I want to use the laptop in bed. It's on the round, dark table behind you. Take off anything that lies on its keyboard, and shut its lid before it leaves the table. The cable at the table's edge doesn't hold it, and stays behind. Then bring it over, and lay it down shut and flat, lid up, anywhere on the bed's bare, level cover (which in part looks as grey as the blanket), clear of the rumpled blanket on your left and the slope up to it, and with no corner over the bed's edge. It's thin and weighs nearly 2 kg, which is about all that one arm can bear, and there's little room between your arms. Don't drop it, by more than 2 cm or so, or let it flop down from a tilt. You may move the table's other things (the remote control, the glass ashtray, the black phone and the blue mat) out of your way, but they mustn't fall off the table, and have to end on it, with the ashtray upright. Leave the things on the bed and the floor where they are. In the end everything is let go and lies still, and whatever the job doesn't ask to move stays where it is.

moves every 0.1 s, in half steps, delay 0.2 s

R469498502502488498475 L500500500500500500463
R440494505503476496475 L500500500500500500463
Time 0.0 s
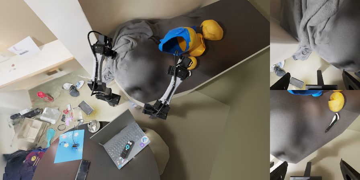C570 R576743374516587547596498471092 L445747415513590542596500471092

R426490504505472497488 L500500500500500500483
R421484497507470495500
R418484493507468495500
R425488490507470495500
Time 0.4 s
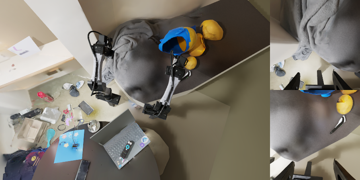C570 R565743376509586550599498486067 L445747415513590542596500471056

R425490486507470495500
R422490483505468495500
R434488486505472495500
R434490482507470497500
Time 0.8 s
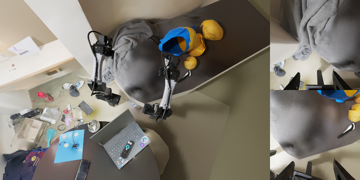C570 R551742375500585553600496506067 L445747415513590542596500471056

R431492475507468497500
R439492476507472497500
R438490472507470497500
R433492469507468497500
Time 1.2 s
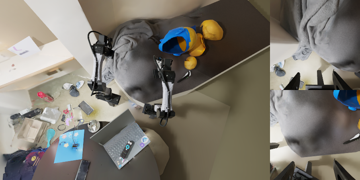C570 R539741372491584554597495524067 L445747415513590542596500471056

R444492473505472497500
R445492467507472497500
R442492463507468497500
R453492467506474499500
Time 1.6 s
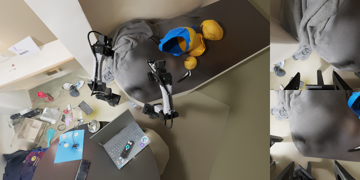C570 R528741368482583553591493542067 L445747415513590542596500471056

R454492465506474499500
R445494457504468499500
R458496466504474501500
R458494462504474501500
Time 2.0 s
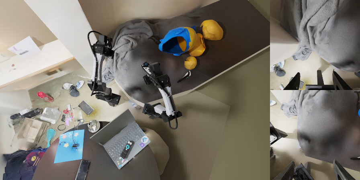C570 R517740362472582550580491559067 L445747415513590542596500471056

R450494452504468501500
R461494460502474500500
R463494459502474500500 L522504482502514502500
R456492451504468501500 L543506465503530505500
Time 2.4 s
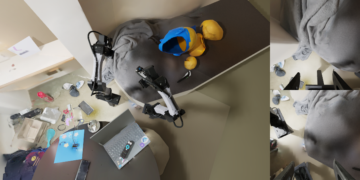C570 R509740355463581545568491573067 L445747415513590542596500471056

R465492459504474503500 L539502467505528505500
R466490455504474503500 L538496462511534506500
R461490446504468503500 L543500457511538508500
R470490456504474503500 L535500466509532508500
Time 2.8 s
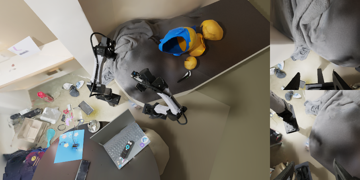C570 R502740348456582538554490584067 L451749410516590540591502459056

R472490454504474503500 L535500466511534508500
R466488443504468503500 L536504460511538508500
R474488454502474502500 L529502467509532508500
R475488451502474502500 L527500464511534506500
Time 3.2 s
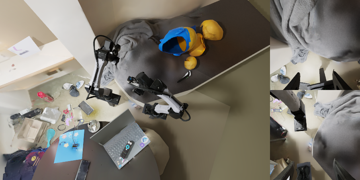C570 R495740339450582529535489593067 L458750403521590539582505443056

R468488441502468502500 L532504461511538508500
R472486452502474502500 L525504466509532506500
R475486451502474502500 L523504466511534506500
R473484440502470502500 L525506462513538507500
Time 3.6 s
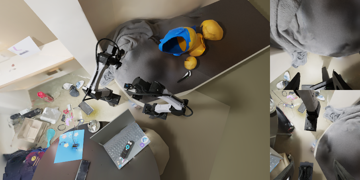C570 R491740329446582519518489598067 L463751396526589537570509429056

R477486449499474504500 L522504468511532506500
R478486445500474502500 L520504467513534507500
R478486435500470502500 L521508463513536507500
R480486443500474502500 L516506466511532504500
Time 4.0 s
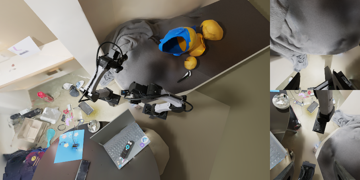C570 R487740320445583510501489599067 L467753390530588536557514419056

R484490442498474502500 L516504466511532504500
R484490432498472502500 L517506464513536505500
R487488439498474502500 L516508468511532504500
R488492435498474500500 L514506468511534504500
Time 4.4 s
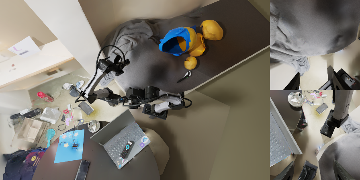C570 R484741309447584499481489598067 L470755383535588534541518411056

R489494427498470500500 L514508466513536505500
R492494433498474500500 L514506470511532504500
R494496432498474498500 L512506470514532503500
R496496426496472497500 L512506470514534503500
